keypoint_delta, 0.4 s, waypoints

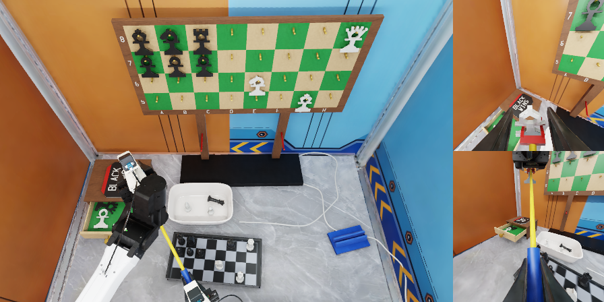R -116 906 197, -51 2 86, 86 -3 51, 18. L -267 720 438, -52 18 83, 85 1 53, 52. Camera 1129, -1 82 57, 100 1 0

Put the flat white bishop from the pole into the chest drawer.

R500500500516499509484501491 L499498499497500498507500506
